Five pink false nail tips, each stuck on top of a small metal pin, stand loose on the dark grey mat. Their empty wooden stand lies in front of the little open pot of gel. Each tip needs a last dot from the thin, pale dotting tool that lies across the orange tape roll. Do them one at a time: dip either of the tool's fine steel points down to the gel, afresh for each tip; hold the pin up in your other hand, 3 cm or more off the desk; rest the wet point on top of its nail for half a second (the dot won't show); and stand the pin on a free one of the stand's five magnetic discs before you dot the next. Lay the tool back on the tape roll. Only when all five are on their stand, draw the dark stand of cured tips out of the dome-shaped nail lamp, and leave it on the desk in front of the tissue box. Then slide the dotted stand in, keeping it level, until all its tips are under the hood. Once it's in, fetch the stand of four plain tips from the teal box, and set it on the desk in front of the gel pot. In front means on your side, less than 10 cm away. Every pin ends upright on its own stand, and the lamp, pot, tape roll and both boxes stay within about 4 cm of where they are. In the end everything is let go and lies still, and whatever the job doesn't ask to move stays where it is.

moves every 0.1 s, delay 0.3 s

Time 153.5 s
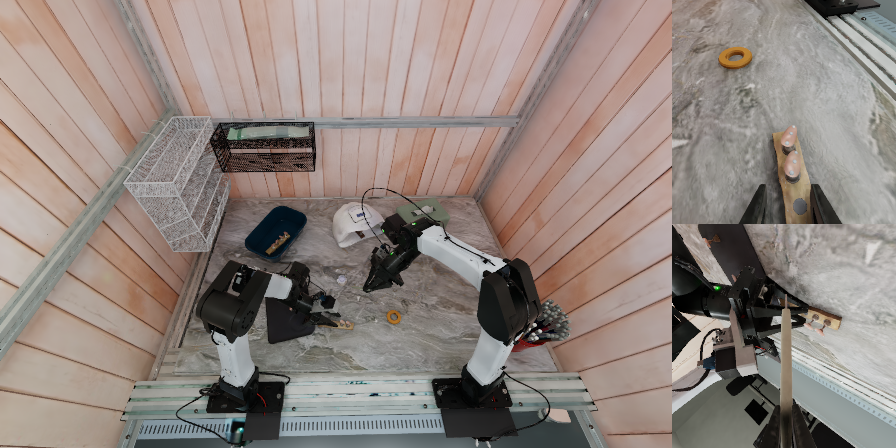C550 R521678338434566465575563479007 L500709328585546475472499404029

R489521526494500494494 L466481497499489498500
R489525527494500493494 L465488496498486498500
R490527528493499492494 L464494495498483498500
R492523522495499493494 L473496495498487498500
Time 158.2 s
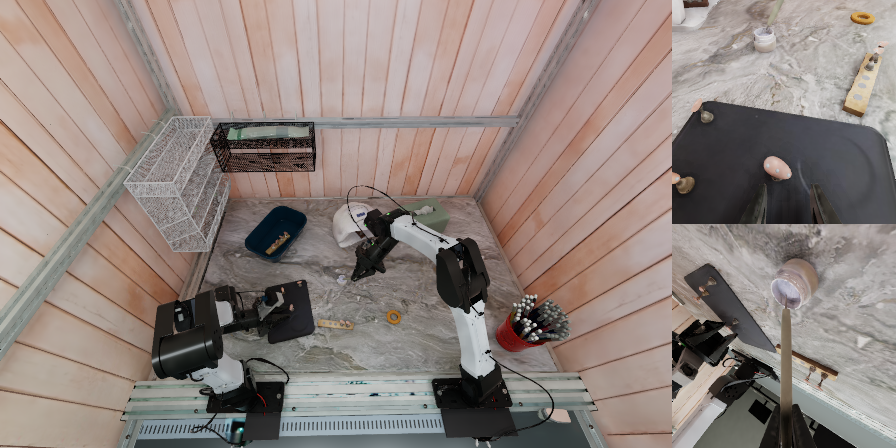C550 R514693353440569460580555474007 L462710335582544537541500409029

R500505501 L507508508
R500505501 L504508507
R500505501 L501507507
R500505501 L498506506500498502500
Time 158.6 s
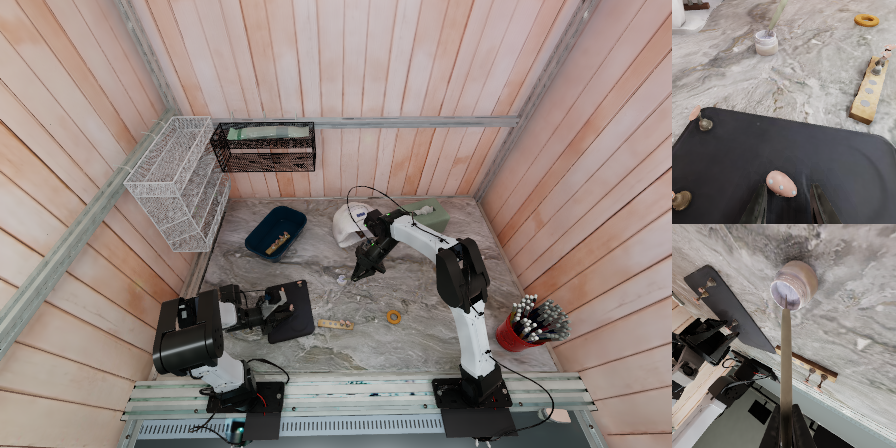C550 R514694353440569460580555474007 L465711336582543537541500409029

R500504501 L498507505499498503500
R500504500 L498507504499499503500
R500504500 L499507503499499503500
R500502500 L499506503
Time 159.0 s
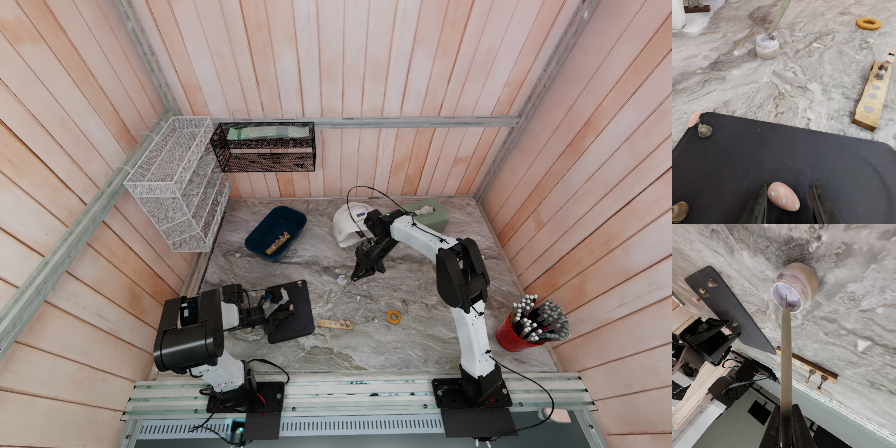C550 R514694354440569460580555475007 L465711337582543538542500409029

L499504503
L499502502
hold
hold
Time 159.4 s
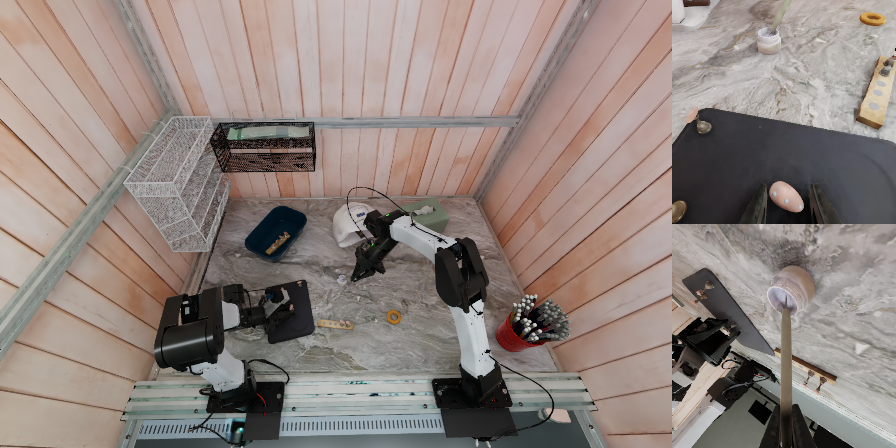C550 R514695354440569460580555474007 L465712338581544538542500409029

hold
hold
R500499500 L500499500500500499472
R500498500 L500500499500500499472
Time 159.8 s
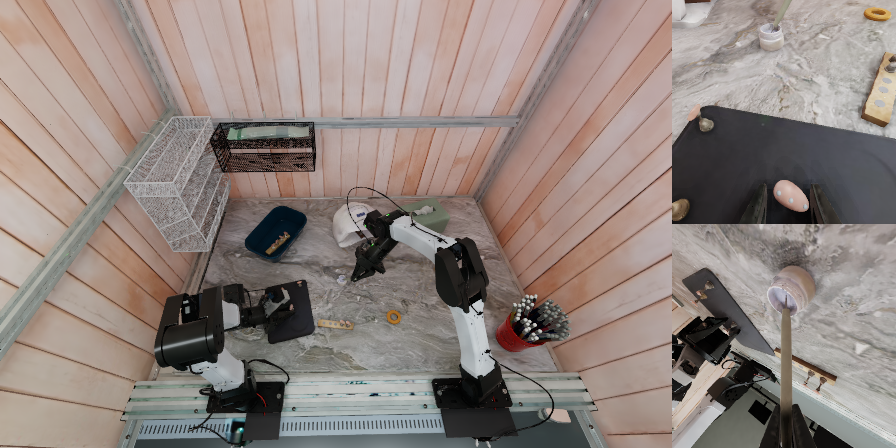C550 R514695354440569460580555474007 L465713338581545538543501410029

R500494500 L500500500500500500488
R500490500 L500499500500500500491
R499481500 L500498500500500500491
R499473501 L500496500500500500491
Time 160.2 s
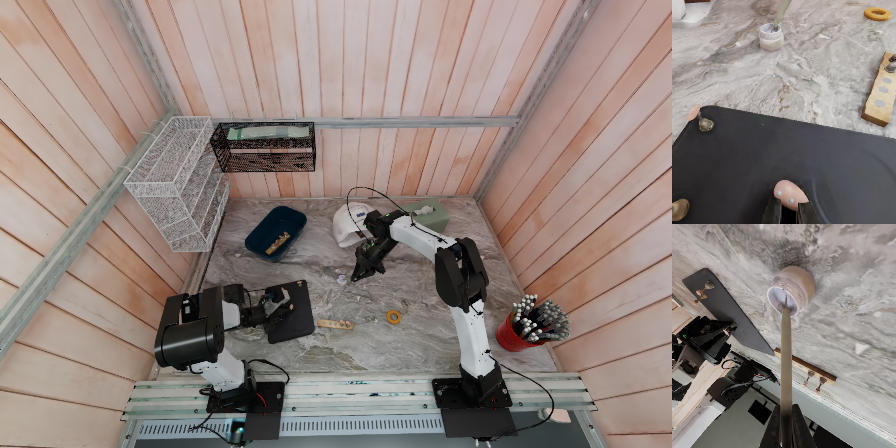C550 R514695354440569459580555474007 L465713338581545538543500410010

R498464495501500501494 L500487500
R499459486501500502494 L500478499
R500465470502500503494 L511470497501503500491
R500465460505500505494 L522467494500506500491
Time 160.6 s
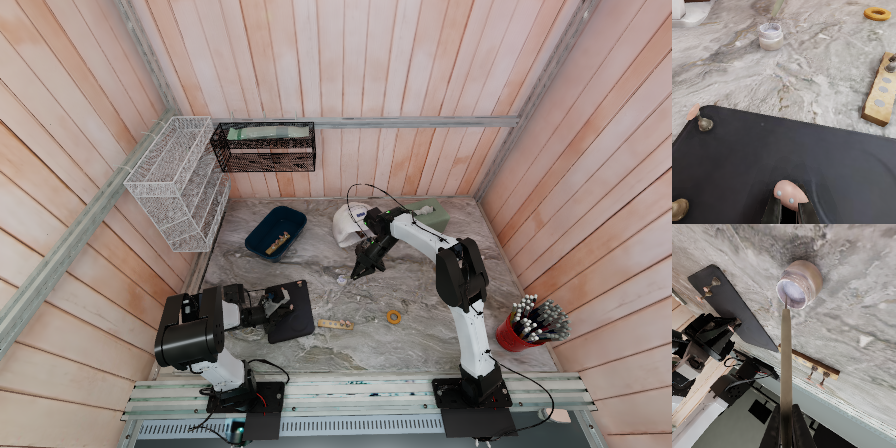C550 R513691354440569460580555475007 L465713338581545538543500410010

R498468459506500506494 L525473491498507499491
R492472465508500508494 L529484489497507499491
R491478470508501509494 L533494489496507500491
R493482469508501509494 L539498488498508500491
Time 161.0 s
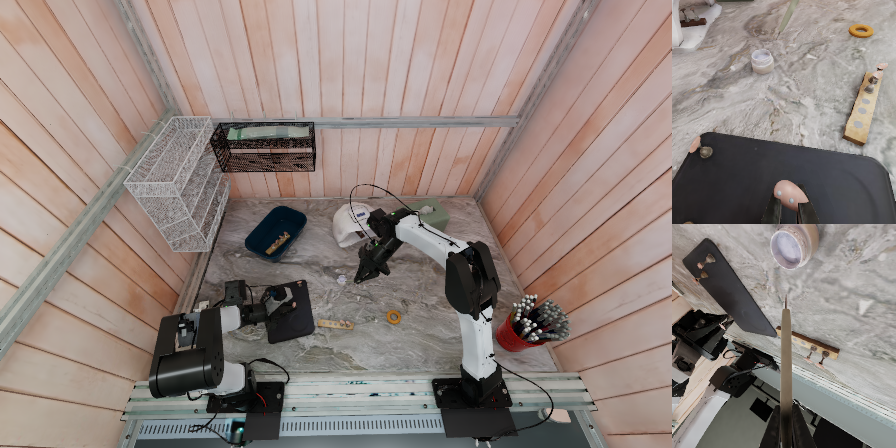C550 R516686346440569459580554474007 L470704336583544535538503407010

R492481477507501508494 L528499492500505500491
R491478478508501508494 L527497497502504500491
R491479476508501509494 L531495498503504500491
R493481469507501508494 L537496496504507500491
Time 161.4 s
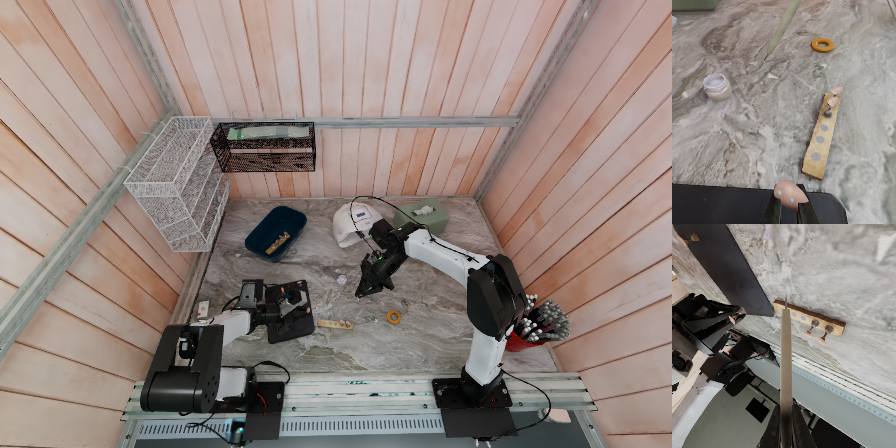C550 R516684333438568461578558477007 L483703329587545520524498403010

R493481476506501508494 L528498498503504500491
R491482480507501508494 L520498503503501500491
R490486482506501508494 L515497505503500500491
R491488479506501507494 L514497503503500500491
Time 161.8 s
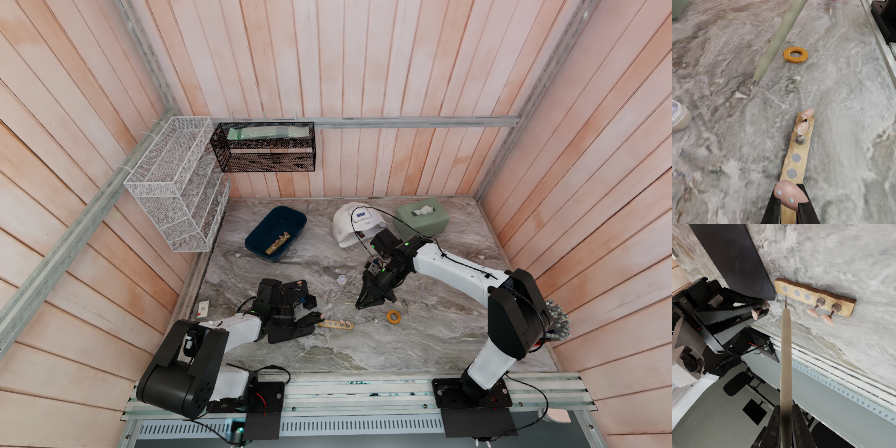C550 R515682324435567464576562480007 L493703325588545512514498401010

R491487483506501506494 L513497503503501500491
R492486490506502506494 L510496505503500500491
R491489495506502505494 L506496507503499500491
R492493497505502504494 L504495508504498499491
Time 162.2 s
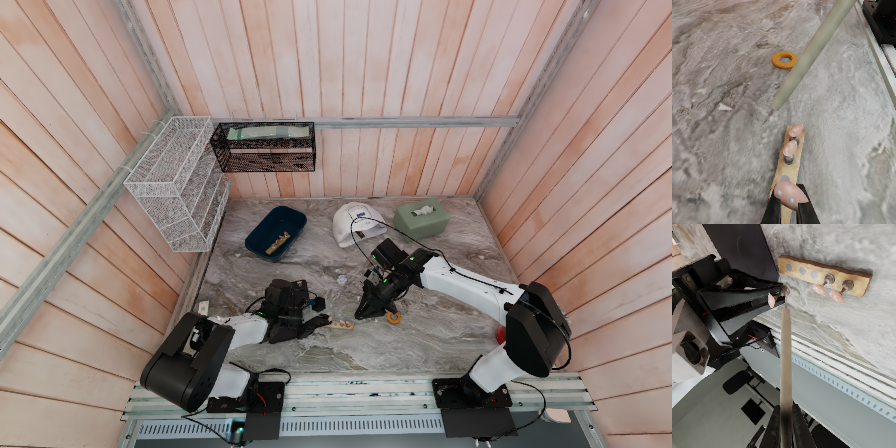C550 R514682317433565465574565481007 L498703324589546509512498401010

R491495497505502503494 L503494509505498499491
R491495498505501504494 L502494508504499499491
R491495498505501504494 L501496507504499499491
R491494499505501504494 L501496507503499499491
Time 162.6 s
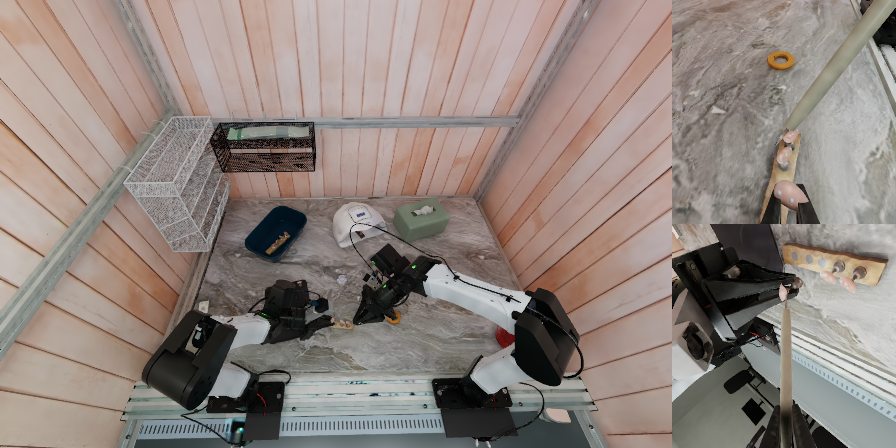C550 R513682314432565465573566481007 L499704324588546509512497401010

R493492500505501504494 L501496506503499500491
R494491501505501503494 L501496505
R495490501505501503494 L501497504
R496490501505501503494 L501496504
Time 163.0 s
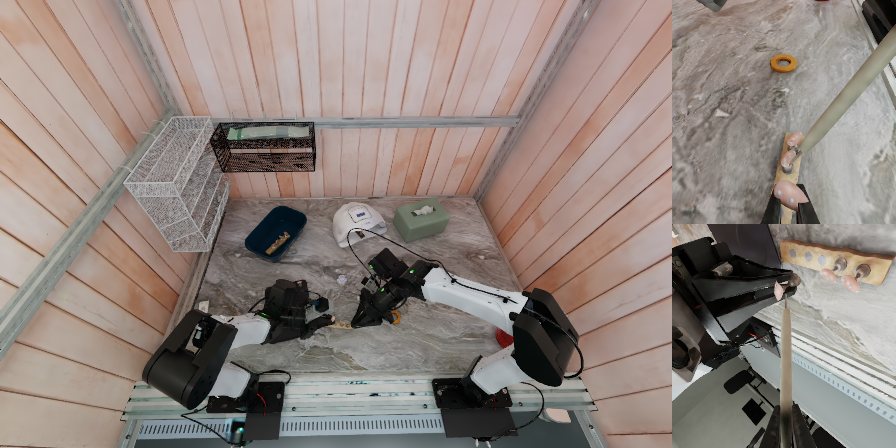C550 R512684313432565465572566481007 L499703325589545510512499401010

R496490501505501503494 L501497502
R496490501505501503494 L501497501
R497491501504501503494
R498493501503501502494
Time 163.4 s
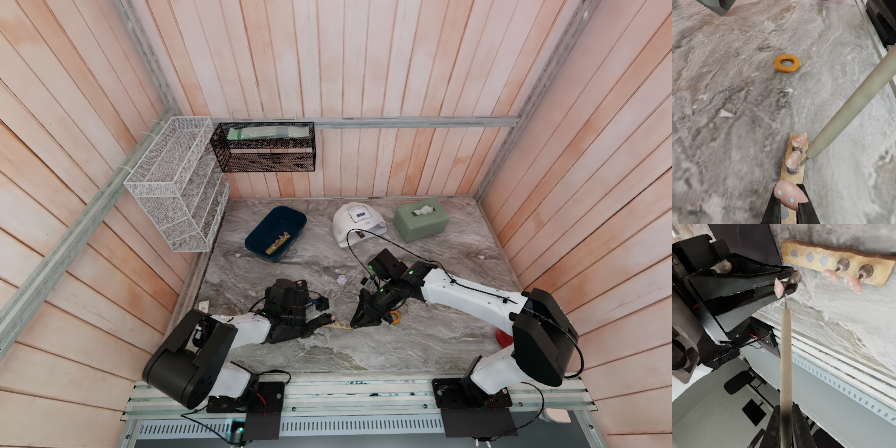C550 R511684313432565466572566481007 L499703326588546511513500401010

R499497501
hold
hold
hold
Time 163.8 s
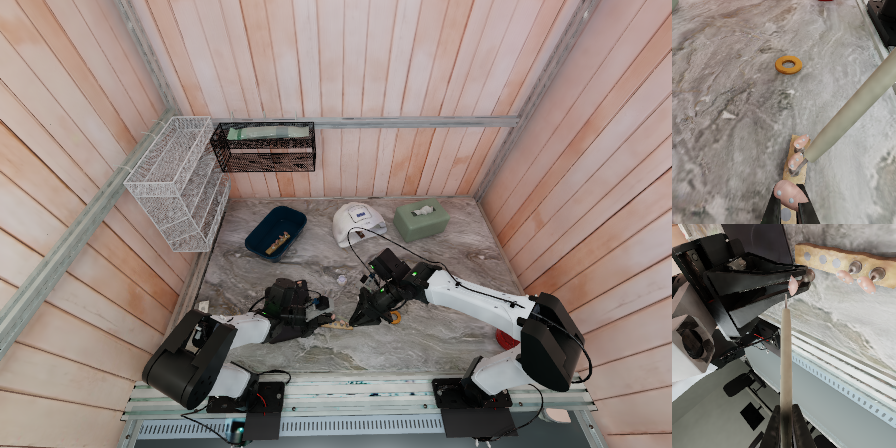C550 R510681314430564469570569483007 L499702326588545512513501401010

hold
R498503499
R497505499
R496507498
R495509499
R496510500
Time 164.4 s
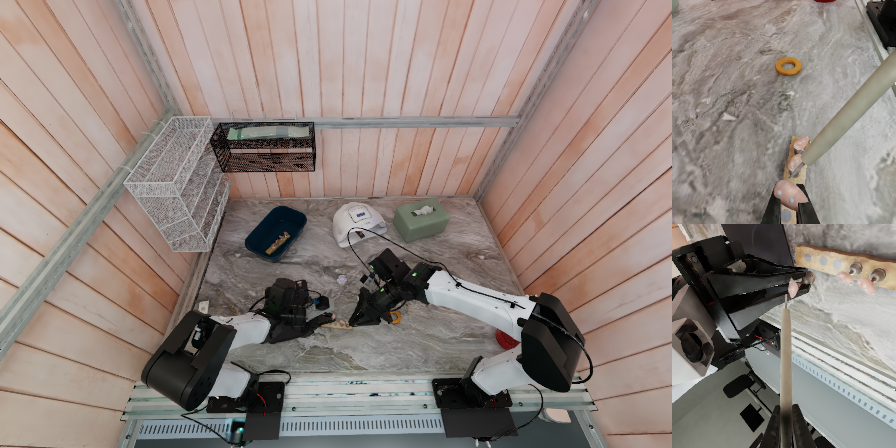C550 R510682313430564469570569483007 L499702326588545512513501401010

R497511502
R498510503
R498508502
R499507502
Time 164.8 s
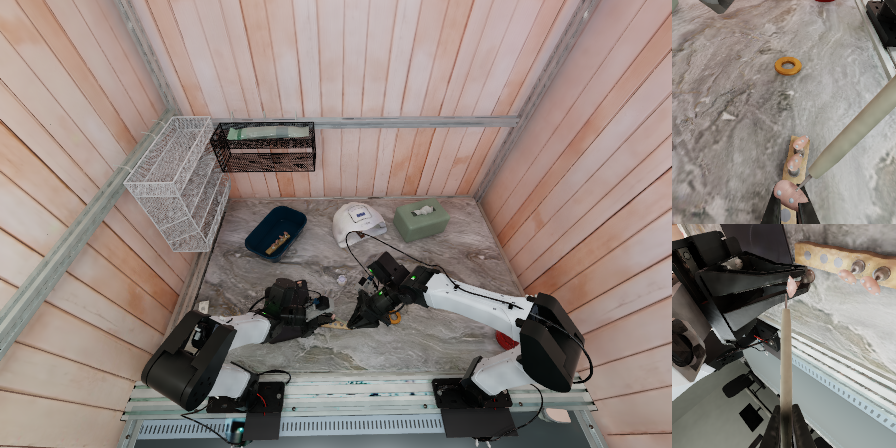C550 R509683313429564470570569484007 L499702326588545512513500401010

R499507502
R499507501
R499507501
R500506501
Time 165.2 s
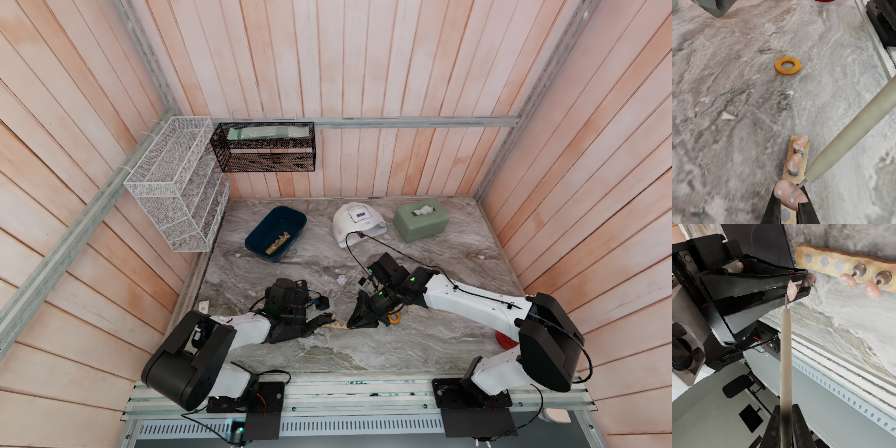C550 R509683313429564470570570484007 L499702326588545512513500401010

R500503501
hold
hold
R501502500
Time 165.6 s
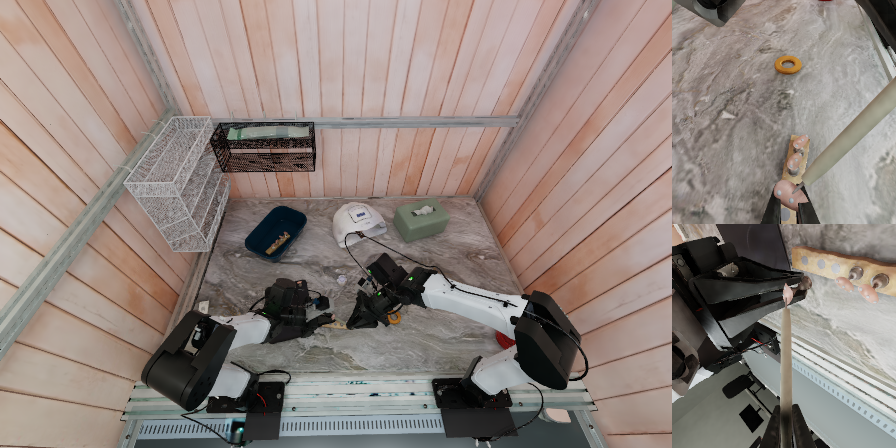C550 R509685313429564470570569483007 L499703326588546512513500401010

R501502500
R501502500
R501502500
R501502500
R501502500
R501502500
R501502499
R501500499
R501498499
R503494500 L500500500
R504490500 L500501500
R510486511498500499494 L501506500
R515483521497500497494 L501510500
R519483532497499497494 L500516499
R519485533497497498494 L499521496
R515486522497496500494 L498520494
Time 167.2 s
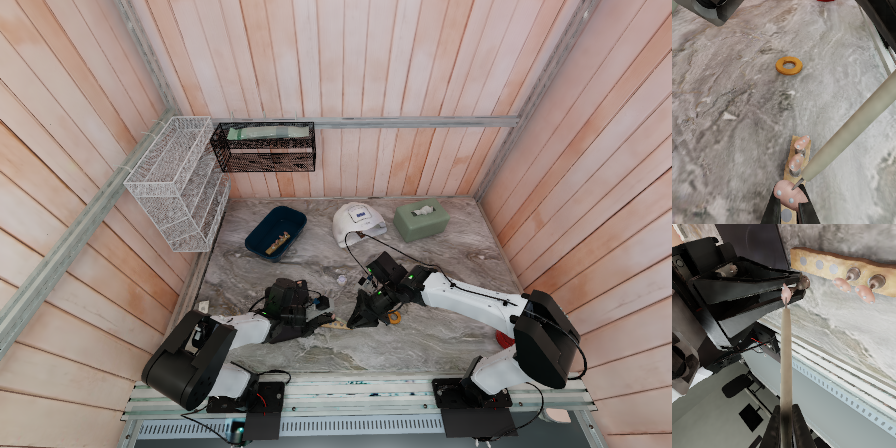C550 R511684316431565470572567481007 L500702327589544512513502401010

R514487516497495500494 L498518493
R511486513497495501494 L498515494
R509485514498496501494 L498516494
R508485512498497502494 L497517493496500502491
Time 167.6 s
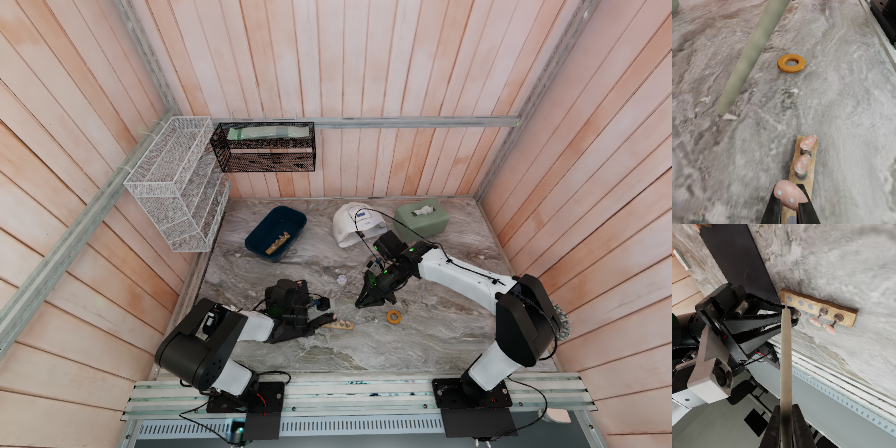C550 R517683328433568469574563478007 L500705327589544512512503401010

R506486508499497502494 L497516493496500502491
R504486505499497503494 L497515492496499502491
R502487505499498503494 L497514492496499502491
R502487506499498503494 L497515491496499502491
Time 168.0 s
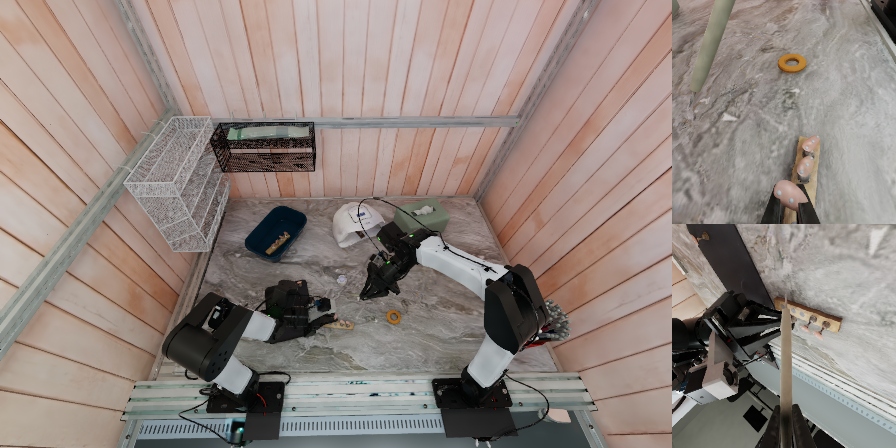C550 R520682334435568466576561478007 L501707328589543512512504401010

R502487507499499503494 L496516493496499503491
R501486507499499503494 L496516493495499503491
R501487504499499503494 L496515493495499503491
R499487502499499503494 L496515493496499503491
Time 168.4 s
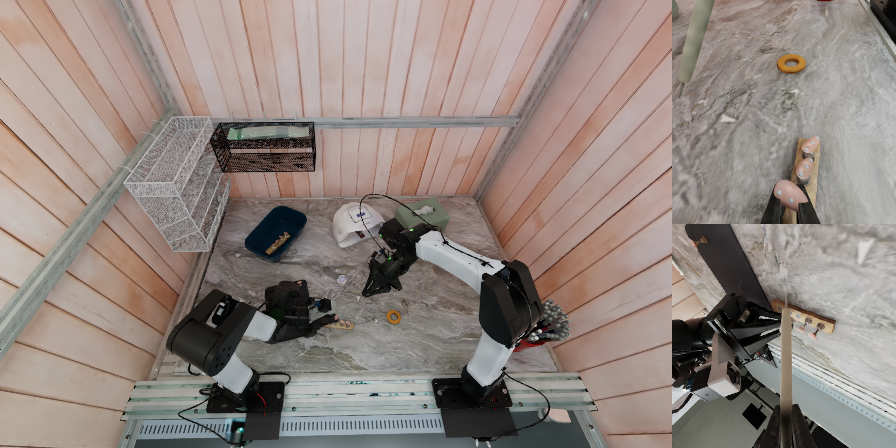C550 R521682336436569465577560479007 L502707327590542512512504401010

R498488500500499503494 L497515492496499503491
R498488499500499503494 L496515492496499503491
R497488500500499504494 L495514492495498503491
R497488500500499504494 L494514493495498504491
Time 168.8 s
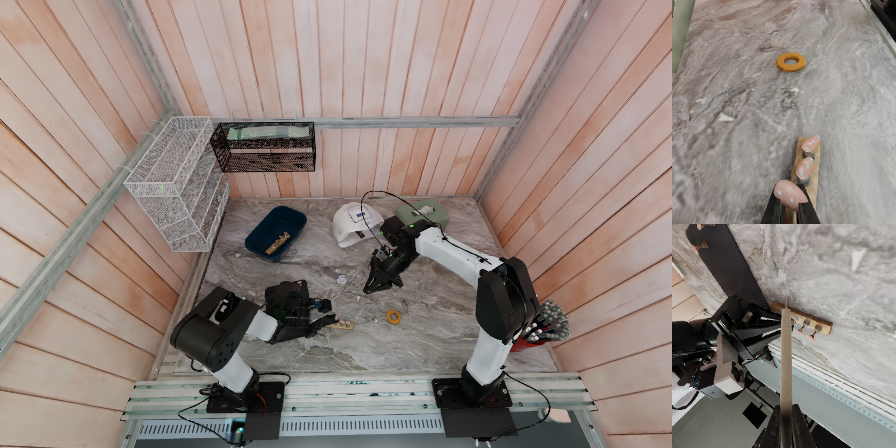C550 R522682337437569464577560478007 L502708328590542512511505401010

R497489500500499503494 L494514493495498504491
R499493500 L495514493495498504491
R500496499 L495513494495498504491
L496510497497498503491
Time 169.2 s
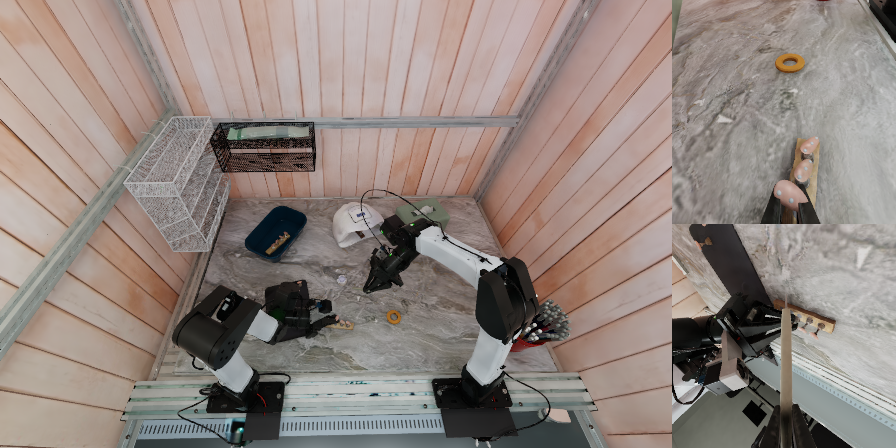C550 R521680337436568464576561479007 L502708327590541512511504401010

L497505499
L498504499
hold
hold
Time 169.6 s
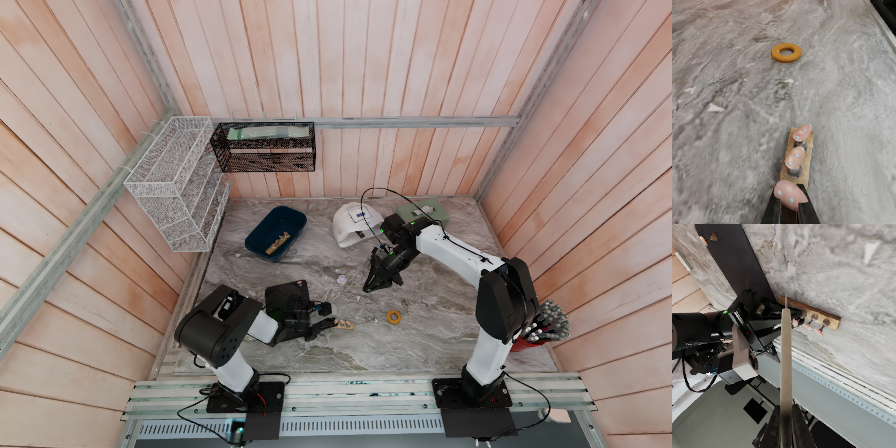C550 R521679337435567463576562479007 L501711326589544512512502401010

hold
L500500500500501500520
L500500500500501500520
L500500500500501500516
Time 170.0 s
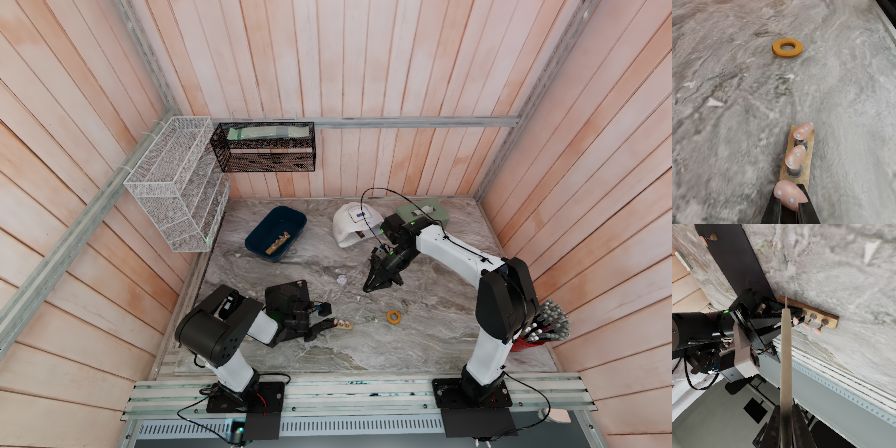C550 R521679337435567463576562479007 L501712326589545512513501401010

hold
hold
L501498501
L492493500
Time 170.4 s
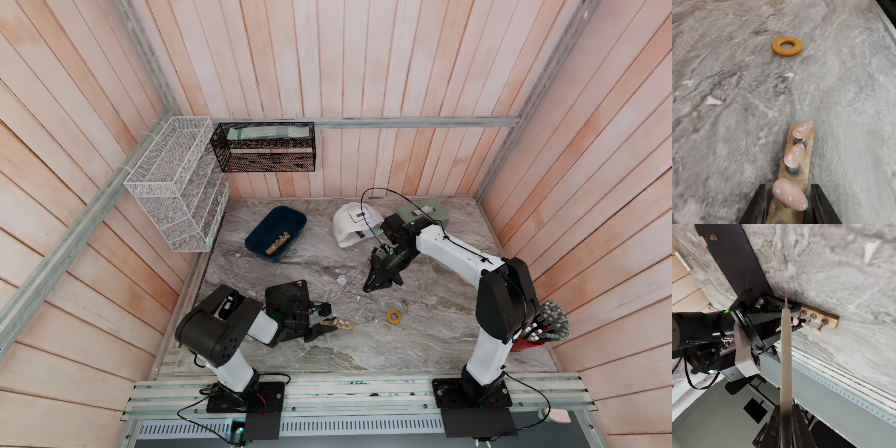C550 R521679337435567463576562479007 L501712325588545512513500401029

L483489498
R497503507 L473480496
R494506514499501499494 L468472494
R494506513 L477479491
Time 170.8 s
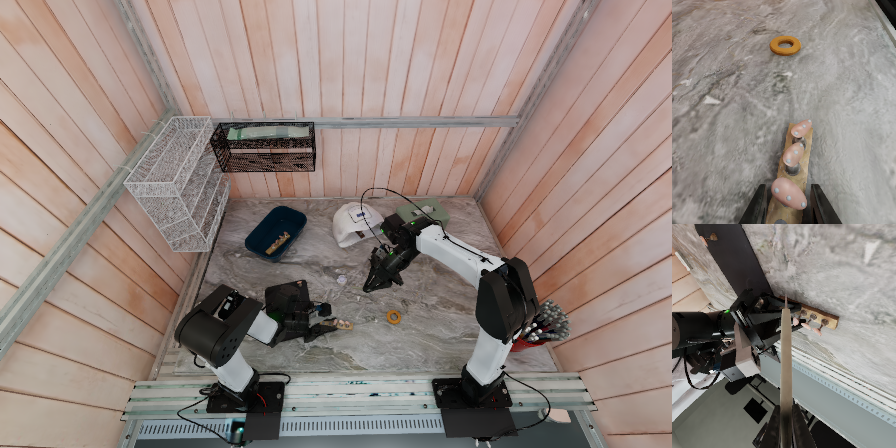C550 R521679337435567463576562479007 L499711325588546512513500401029

R492511517497501497494 L475487494497501499500
R491514520496500496494 L470495497495499500500
R489514524496500495494 L465494503496496499500
R490517523495501494494 L466491508499496498500
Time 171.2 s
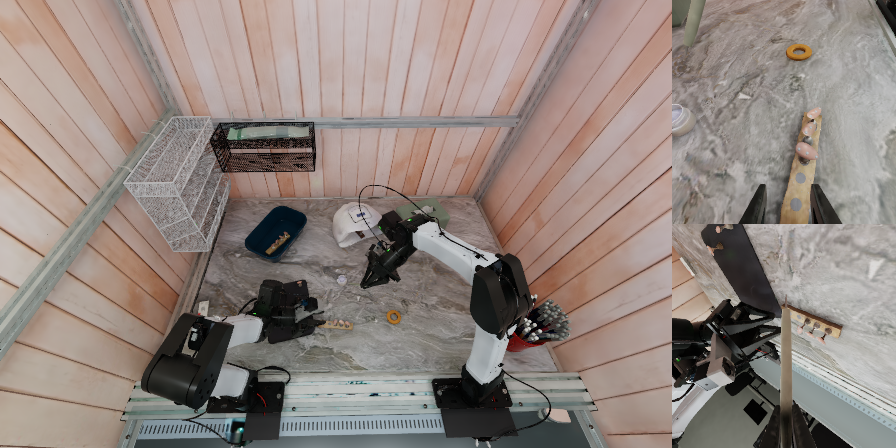C550 R520680340435567464575562479007 L491704327588545516515504401029

R493517519495501494494 L467493510500496498500
R494518519495501493494 L465497512500495498500
R497515513495501494494 L475498506500497498500
R501517506496501494494 L476498506500497497500
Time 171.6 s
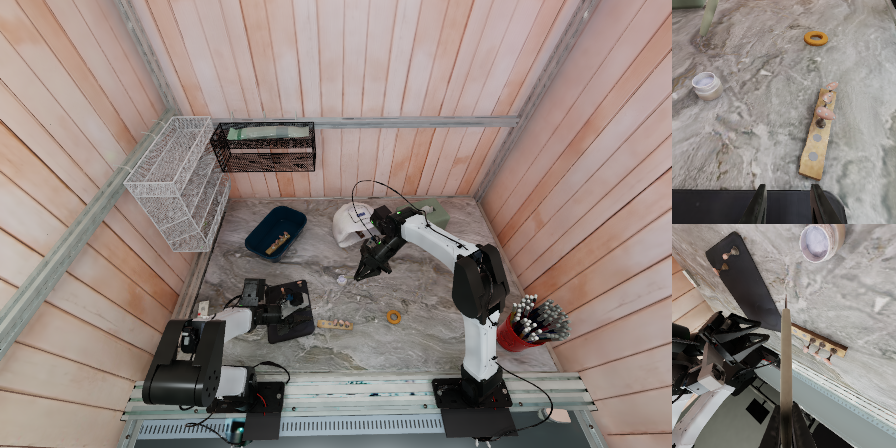C550 R515683349436567462576561478007 L479704331586547521524501403029

R504517500496501495494 L473497509501496497500
R504519499497501495494 L465497516500493497500
R503519499497501495494 L475496512501495497500
R503518499497500496494 L478495510501496497500
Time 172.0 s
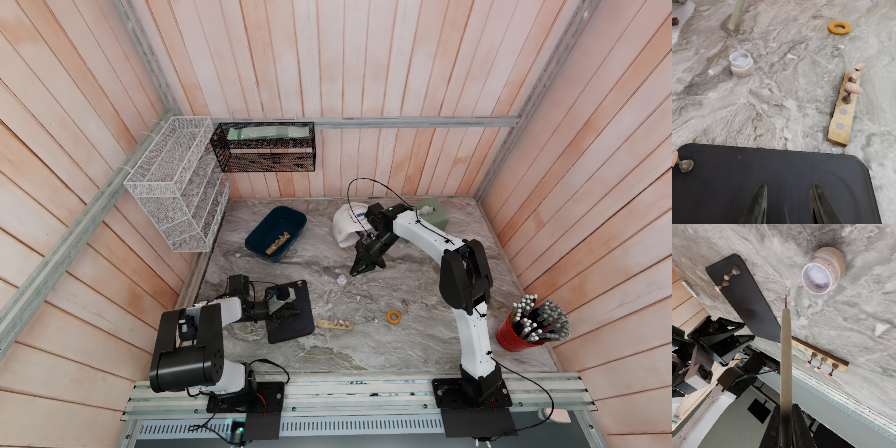C550 R513686354437567461577559476007 L469705335584547527531500405029

R503516499497501496494 L480496508500496496500
R503514498497500496494 L476496511500494496500
R504512498498500496494 L479496510500495496500
R504512498498500496494 L484495507500496496500
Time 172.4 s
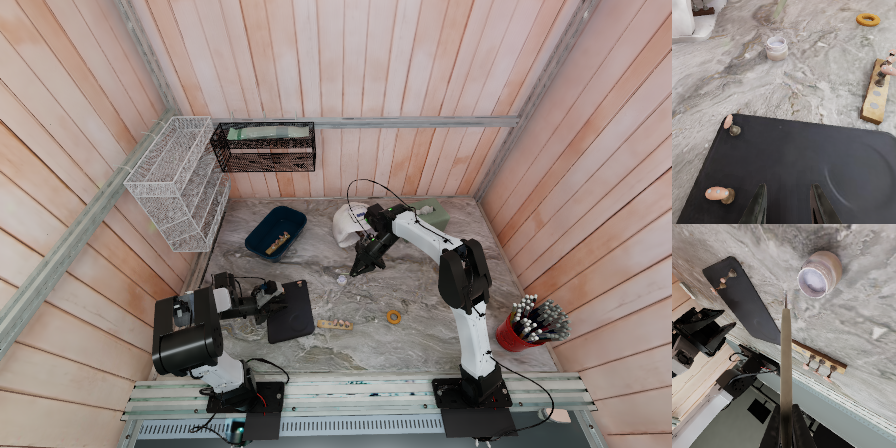C550 R513688354438567460578558476007 L458705342581547535539502408029

R503510498498500497494 L491495503500497496500
R503507498498501498494 L493495502500498496500
R502504499 L494495502499498496500
L493495503499497496500
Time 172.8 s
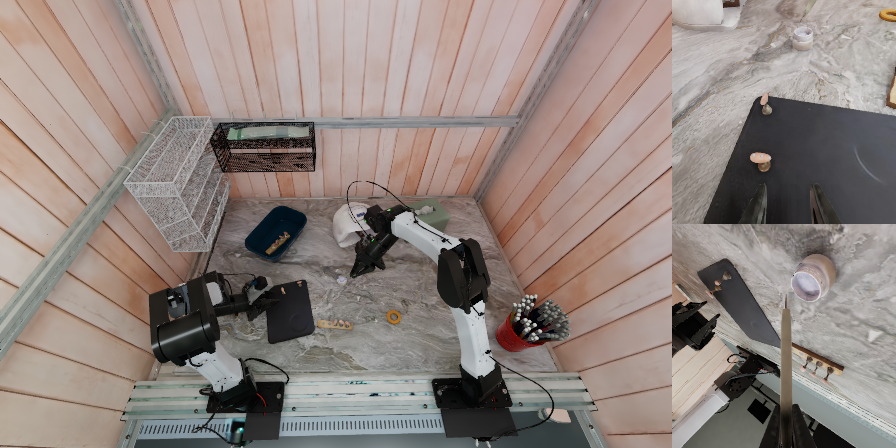C550 R513689354439568460579557476007 L452706345579547539543503410029

L493495504499497496500
L493495503499497496500
L493495504499497496500
L494495503500498496500
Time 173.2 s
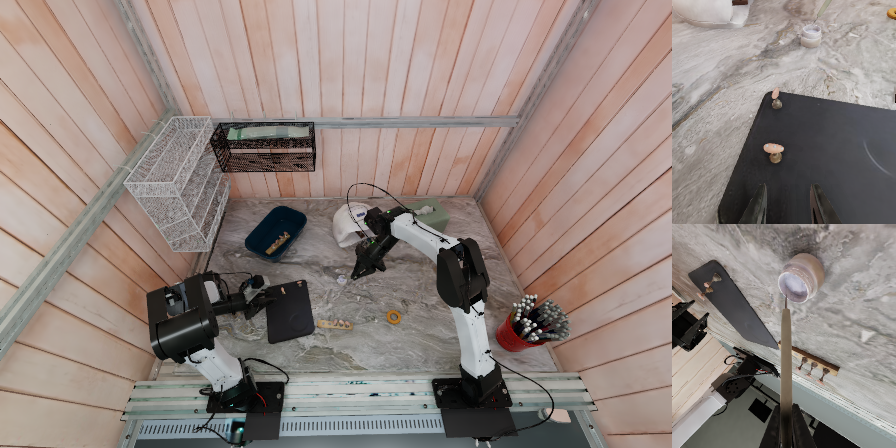C550 R514691353440568459580555474007 L449706346578547541545503411029

L497495501500498496500
L499495500499499496500
L500494499499499496500
L500494499499499496500
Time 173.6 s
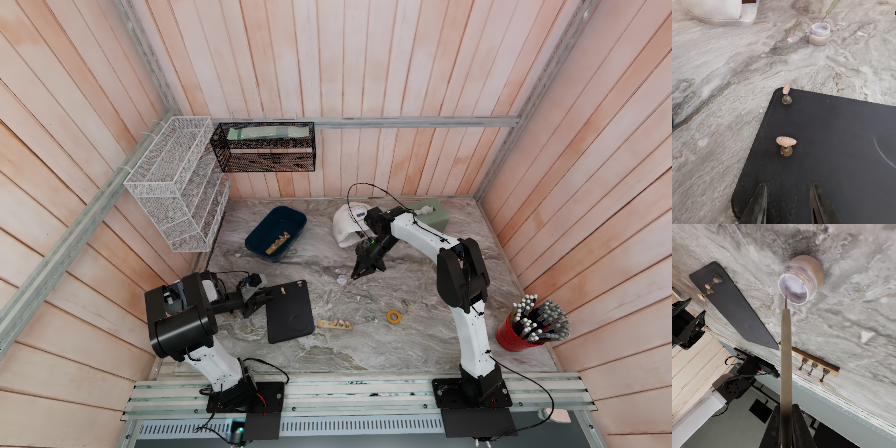C550 R514691354440569459580555474007 L447706348577547543547503412029

L500495499499499496500
L500495499500499496500
L501495499500499497500
L501497499
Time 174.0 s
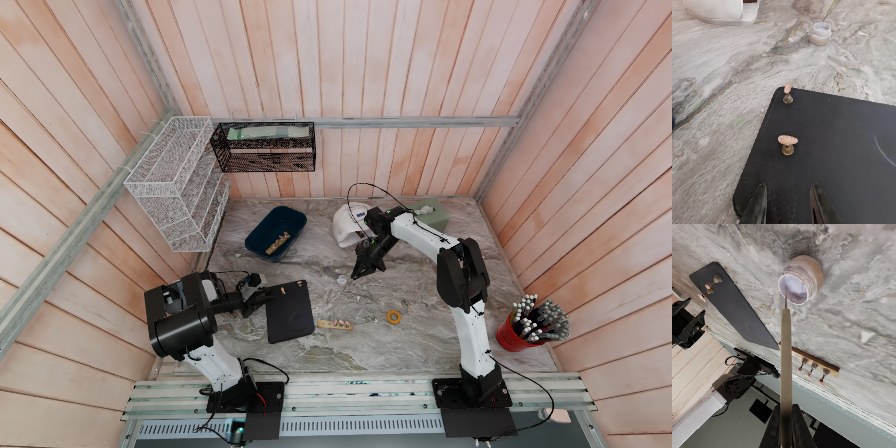C550 R514691354440569459580555474007 L447706348577547543547502412029

L501498499
hold
hold
hold
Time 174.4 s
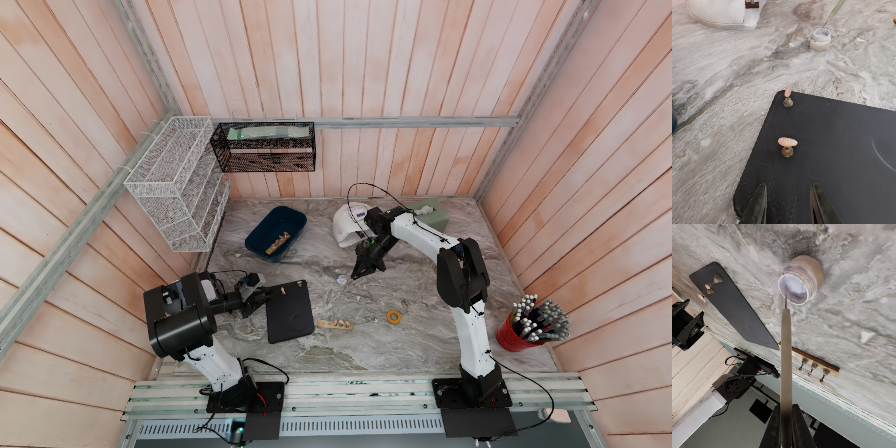C550 R514691354440569459580555474007 L447705348578545543548501412029

hold
R499503500 L506506503
R500508500 L511512507
R500508500 L511512506
R500509499 L513513508
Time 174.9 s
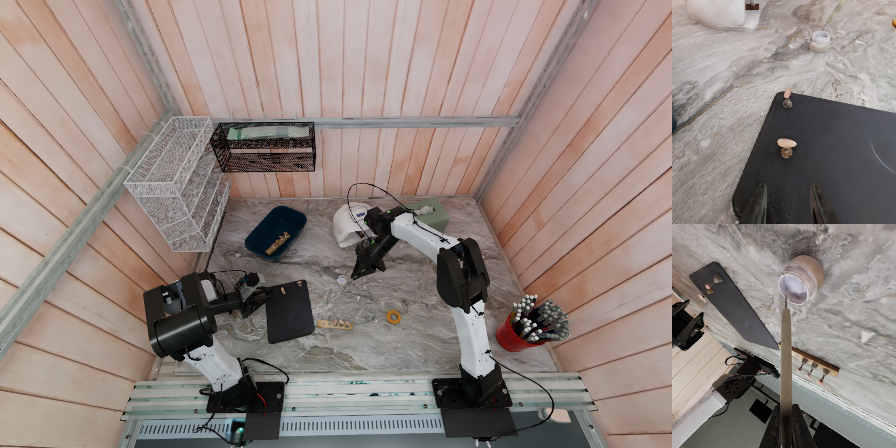C550 R514691354439569459579555474007 L447705348578545543548501412029

R500508500 L511513509
R500509500 L513515508
R500509499 L511514508
R500508499 L508512508
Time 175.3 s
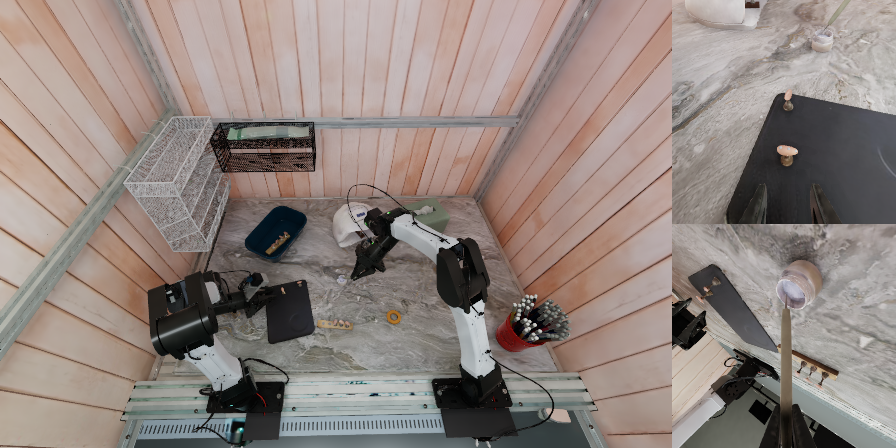C550 R514693354439569460579555474007 L450708349578544544548500413029

R500508499 L507510508
R500507499 L508509507
R500506498 L509509506
R501506498 L508510505
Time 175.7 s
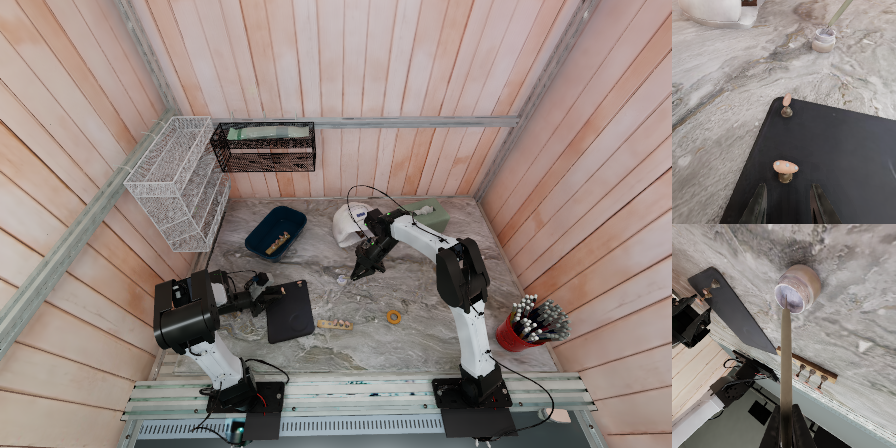C550 R513694354439569460579556475007 L452710351579544543548500412029

R501506498 L505509504
R500506498 L502509503
R500504499 L501508502499500503500
R500503499 L501509501499500503500
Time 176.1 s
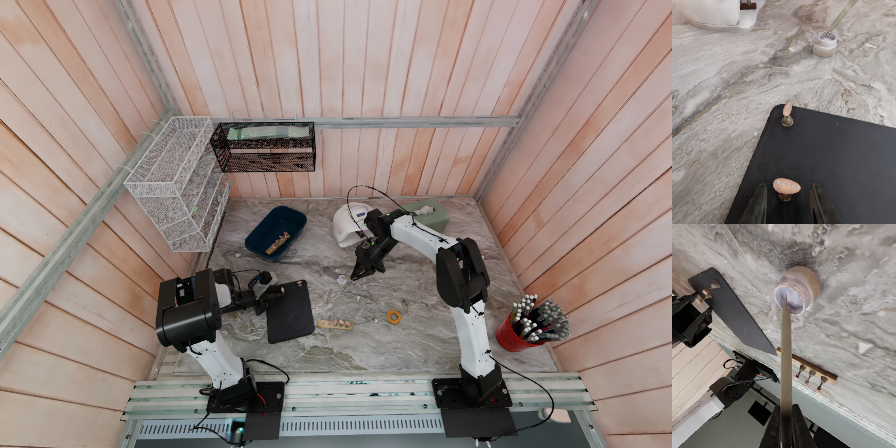C550 R514694354439569460579556475007 L455710352579543543548500412029

L501509501499500503500
L501508501500500503500
L500506501500500503500
L500504500
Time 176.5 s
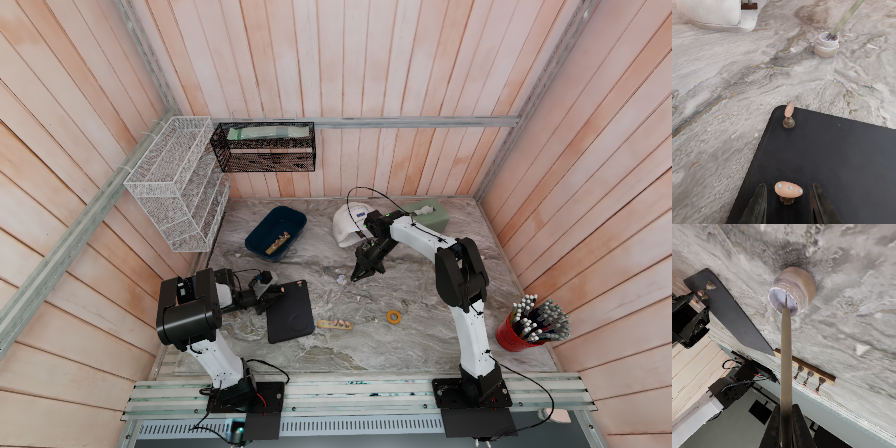C550 R514695354439568460579555474007 L455711353579543543548499412029

L500503500
L500502499
hold
hold
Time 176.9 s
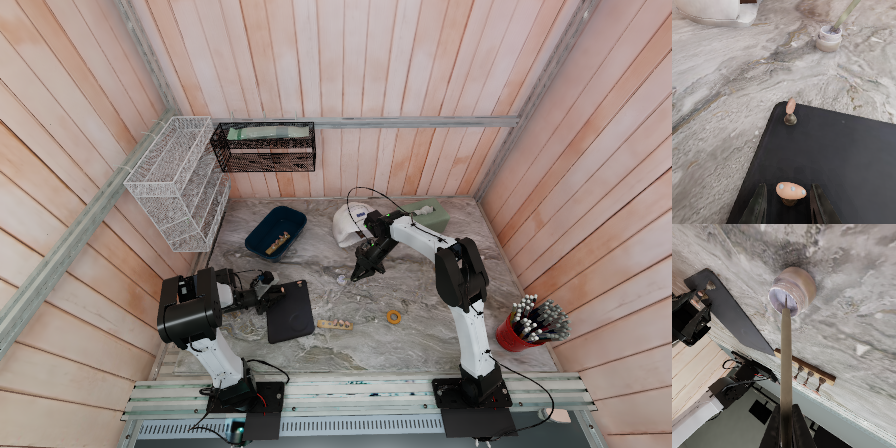C550 R514695354439568460579555474007 L455712353578544544548501412029

hold
R500499500 L500500499500500500471
R500498500 L500500500500500500471
R500494500 L500500500500500500489
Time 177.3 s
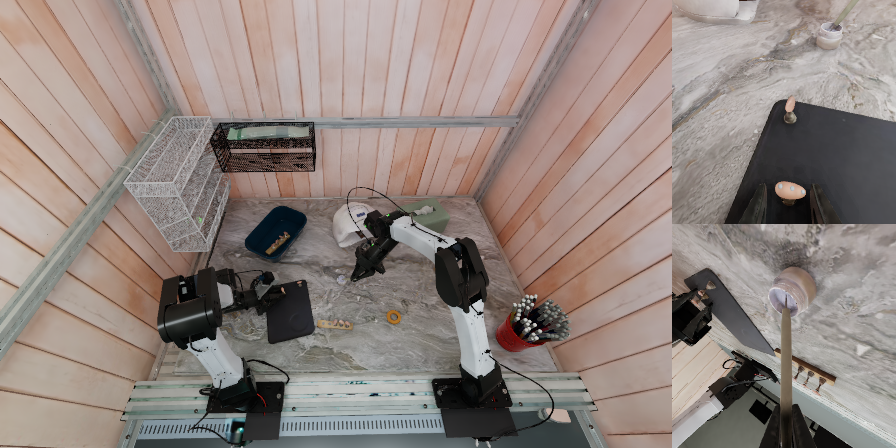C550 R514695354439568460579555474007 L455712353578545543548501412029

R500490500 L500500500500500500491
R500481500 L500498500500500500491
R499473501 L500497500500500500491
R497463496502499500494 L500488500
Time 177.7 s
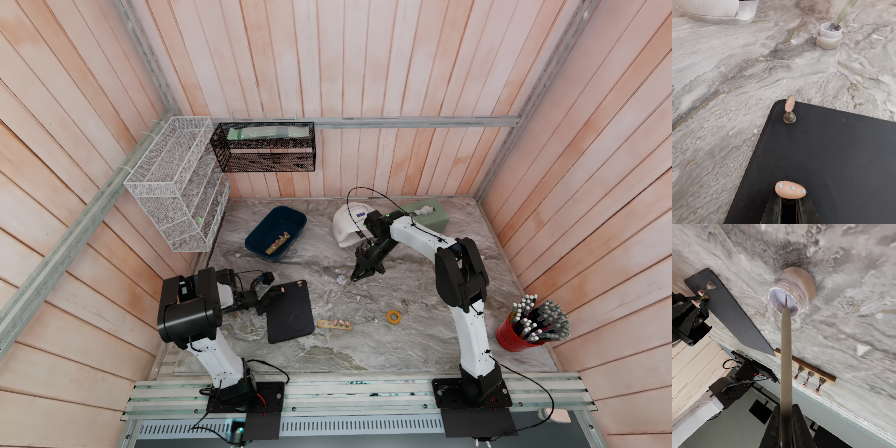C550 R514695354439568460579555474007 L455712353578545543548501412010

R497458488503499501494 L500479500
R497464473503500502494 L509470494500502500491
R495465460506500505494 L518463490501505500491
R494468460507500506494 L521467489501506500491
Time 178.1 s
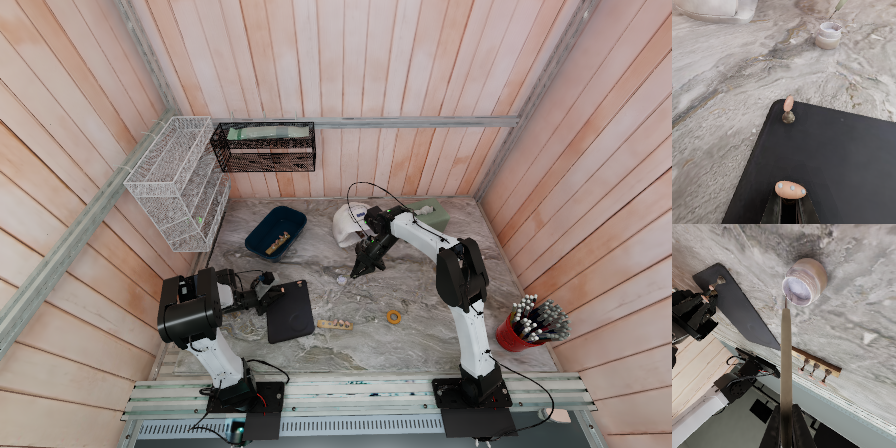C550 R513690354439568459579555473007 L456712352578545543548499412010

R490471467510500508494 L527479482499507499491
R488475475510501509494 L531491477498508499491
R488479473509501509494 L536498472497509499491
R488479480508501509494 L527497480499507500491
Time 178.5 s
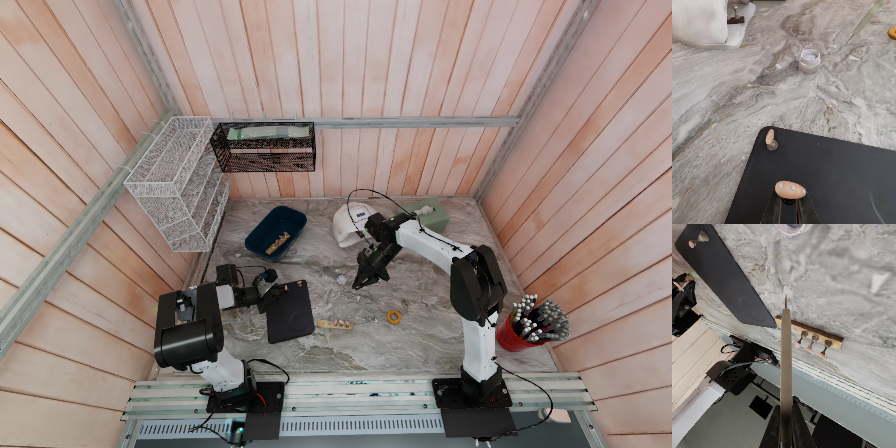C550 R514685340440568459580555475007 L461702350580545540543503410010

R488477481509501509494 L525495485501506500491
R488476479509501510494 L527494486503506500491
R488476472509501510494 L534494482503508500491
R489476479508501509494 L526494488504506500491
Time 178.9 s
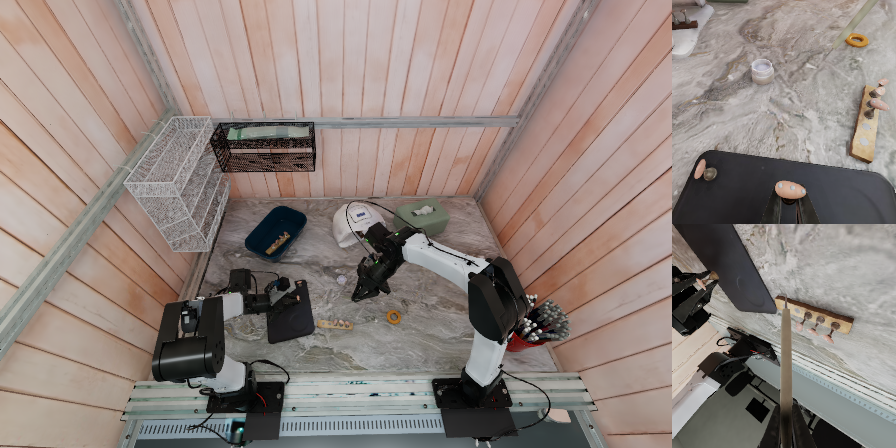C550 R513684331438568462578558477007 L472703340584545529533497406010

R487478483508501509494 L524492492504505500491
R487483487508502508494 L522493493504504500491
R489487485507501507494 L524493491504505500491
R489485487508501507494 L522493492505504500491
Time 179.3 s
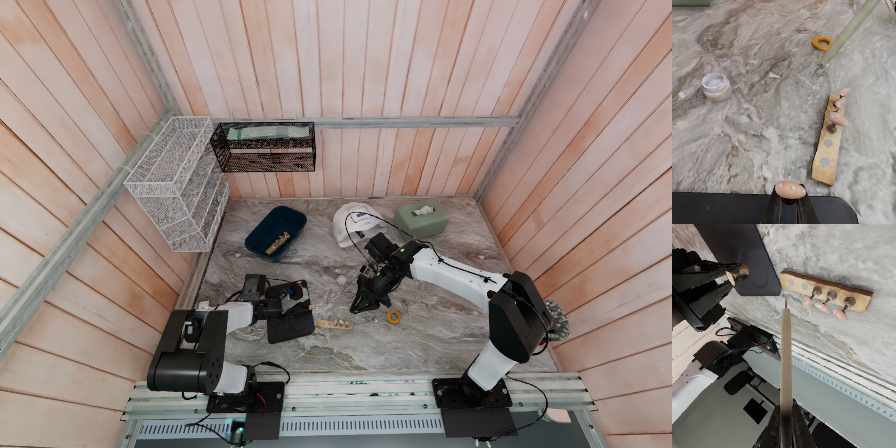C550 R511682323435567463576562479007 L481704333587546520524497403010

R490483493508502507494 L517493497505502500491
R491483498508502506494 L511492501505500499491
R491486500507502506494 L509492503505500499491
R491489501507501505494 L508492503505500499491
